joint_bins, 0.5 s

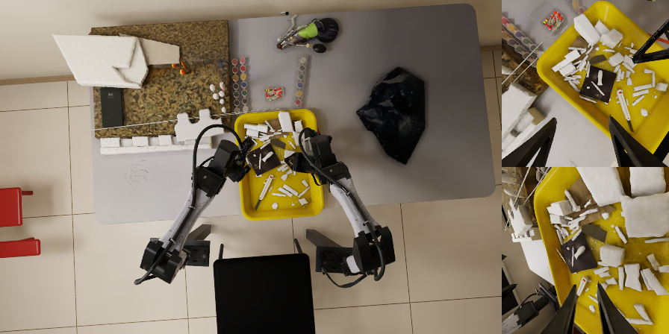R joints 23 107 73 -33 -28 33, 361 -73 90, 15 58 -80, -2 -81 -58, 26. L joints -26 96 75 -41 11 13, 355 104 146, 34 -37 -87, -67 -74 6, 70. Camera 254 61 1347, 6 0 -100, 5 -100 0

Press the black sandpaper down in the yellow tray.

109 116 143 90 118 108 140 127 128 128 129 128 128 193
